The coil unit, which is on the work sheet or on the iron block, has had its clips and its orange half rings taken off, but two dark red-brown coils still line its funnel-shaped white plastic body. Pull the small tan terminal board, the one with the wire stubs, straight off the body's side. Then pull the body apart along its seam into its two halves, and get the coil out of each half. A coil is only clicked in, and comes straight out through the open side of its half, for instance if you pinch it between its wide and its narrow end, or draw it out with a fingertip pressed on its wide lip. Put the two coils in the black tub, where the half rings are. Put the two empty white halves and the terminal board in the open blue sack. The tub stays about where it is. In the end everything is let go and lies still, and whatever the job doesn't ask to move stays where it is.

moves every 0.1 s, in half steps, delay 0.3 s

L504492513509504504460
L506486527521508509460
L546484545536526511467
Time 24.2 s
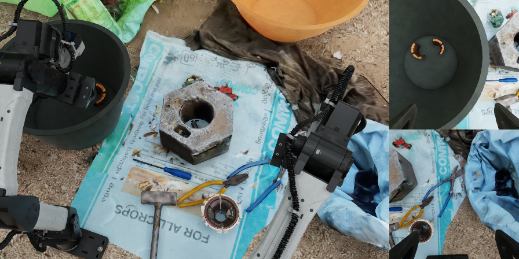C561 R559689339514590541594501465094 L427689384517588544594499466094

L586482555549544513487
L633478558564562513493
L656474560575568514500
L671480570579566515500
L679482580583562516500
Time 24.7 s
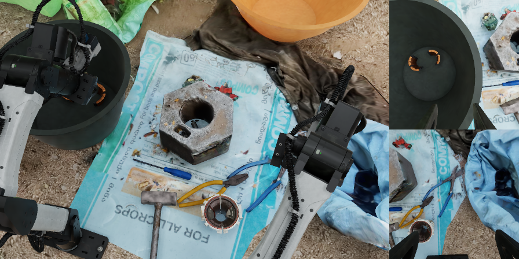C561 R559689339514590541594501465094 L436692388521584549587506451043

L675482575590556516500
L675484569592552518500
L666498534591552520500
L657500505588552519500
L633504454584554518500
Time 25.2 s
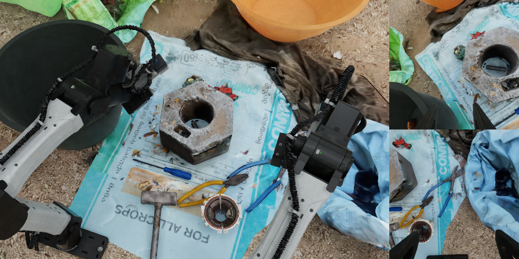C561 R559689339514590541594501465094 L471700394540567563553539425042

L615502420580556517500
L587510388571558515500
L567512371565560515500
L545508350558566508500
L535506336552572502500
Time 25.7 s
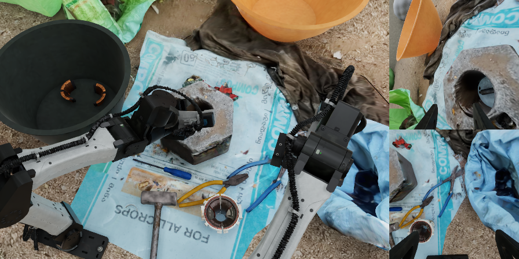C561 R559689339514590541594501465094 L498716382558551564509573433042

L512510337548572501500
L496518339544570500500
L479526344539570499500
L467534345537570498500
L464530373528560496500
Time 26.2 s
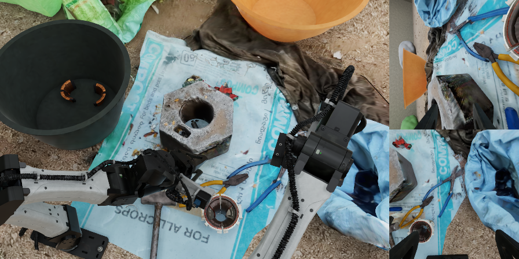C561 R559689339514590541594501465094 L502732349576548544470586459042

L467524397519550495500
L485498440512530490500
L500482465507520488500
L512470482502512485500
L511470488500508485500
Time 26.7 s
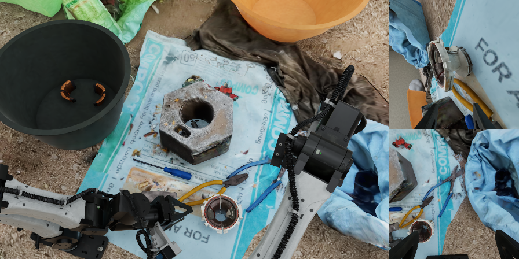C561 R559689339514590541594501465094 L492746323584550521451586488042

L509476495499504490500
L509480502500498492500
L509480502500498492500
L508480500500500492500
L508480500500500492500
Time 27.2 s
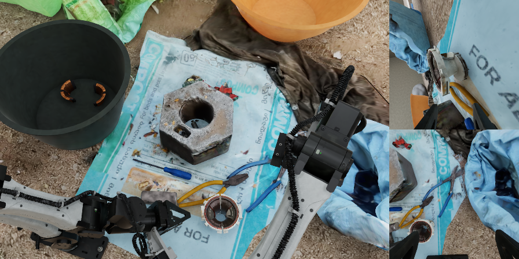C561 R559689339514590541594501465094 L491746321585550518451587492042

L508480500500500492500
L508480500500500492500
L508480500500500492500
L508480500500500492500
L508480500500500492500
L508480500500500492500
L508482500498500492500
L508484500498500494500
L506490498
L506490498
L506490500
L506492498
L506490500
L506492498
L506492498
L506492500
L504492499
L504492499
L504492499
L504492499
L504494499
L513484501500500492500
L521474500500500485500
L539466499499502482500
L551468498496504480500
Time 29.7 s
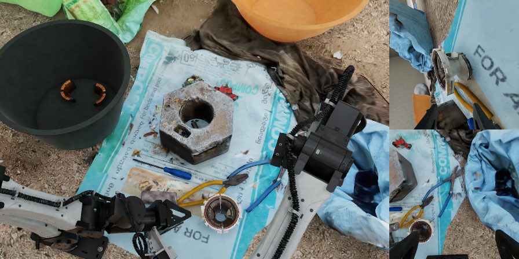C561 R559689339514590541594501465094 L492744321586547518453588492042

L556486501496504487500
L558496500497504490500
L555502503498504494500
L549504505500504494500
L543504505501504496500
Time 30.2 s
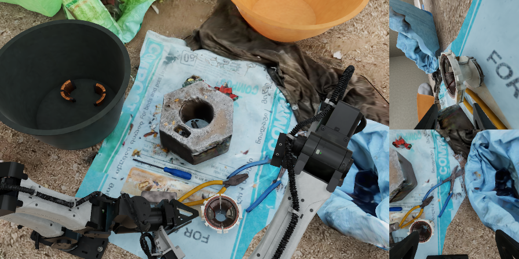C561 R559689339514590541594501465094 L498743321589542518458591492042

L537508504499504498500
L530506502
L521504502
L515504500
L512502499
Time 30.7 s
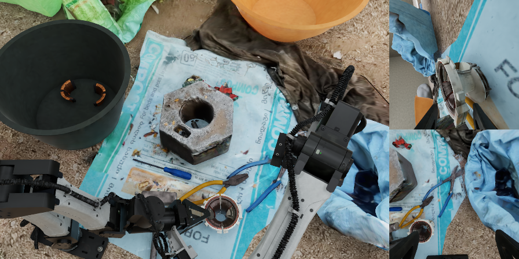C561 R559689339514590541594501465094 L505746322589543518458590492042

L504506501499500504500
L497512503500498506500
L497512503500498506500
L497514503500498506500
L498512501500500506500
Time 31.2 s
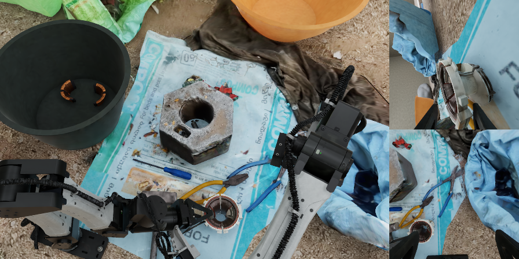C561 R559689339514590541594501465094 L506746323589542518459591492042

L498514501500500506500
L498514501500500506500
L498514501500500506500
L498512501500500506500
L498512501500500506500
L498512501500500506500
L498512501500500506500
L498512501500500506500
L498510501
L501508502
L501504502
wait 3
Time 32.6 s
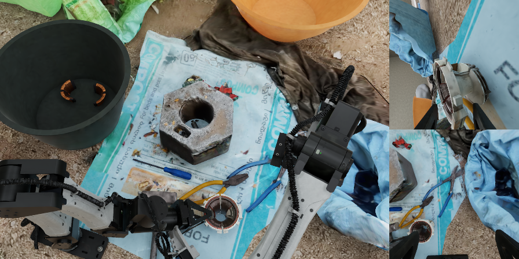C561 R559689339514590541594501465094 L505748323588544518457590492042

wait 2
L501502502500498500491
L501502502500498500491
L501504502500500500482
L500502500500500500482
L500502500500500500482
L501500502500500500487
L501500502500500500489
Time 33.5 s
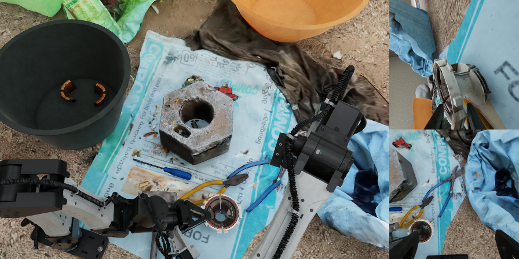C561 R559689339514590541594501465094 L505748323588544518457590492023

L501500502500500500490
L501500502500500500491
L499502502500498500495
L499502502500498500495
L499502502500498500495
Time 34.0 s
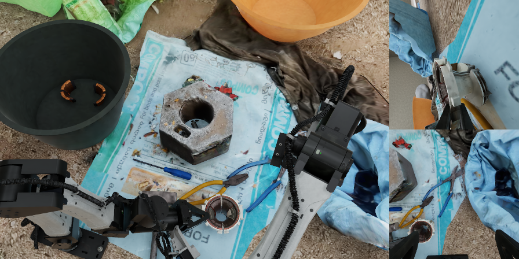C561 R559689339514590541594501465094 L505748323588544518457590492011

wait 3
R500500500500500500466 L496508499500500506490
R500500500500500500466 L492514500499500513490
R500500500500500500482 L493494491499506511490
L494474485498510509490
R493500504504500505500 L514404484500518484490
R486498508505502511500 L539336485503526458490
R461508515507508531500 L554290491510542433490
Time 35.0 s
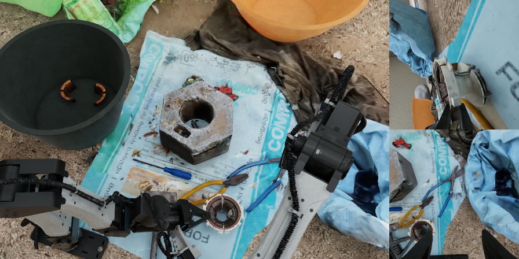C561 R559689339514590541594501465061 L506747323587546518455589492011

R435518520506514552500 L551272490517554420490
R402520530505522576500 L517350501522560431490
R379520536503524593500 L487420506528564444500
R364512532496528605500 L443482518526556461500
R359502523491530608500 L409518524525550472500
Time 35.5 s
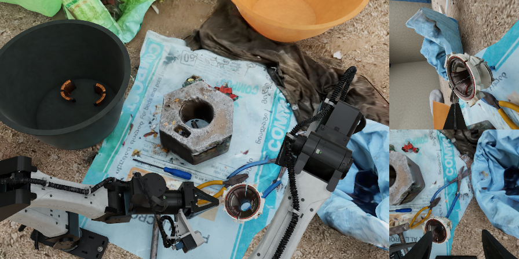C561 R555690341506589545592513462061 L512724326597525507475597498000

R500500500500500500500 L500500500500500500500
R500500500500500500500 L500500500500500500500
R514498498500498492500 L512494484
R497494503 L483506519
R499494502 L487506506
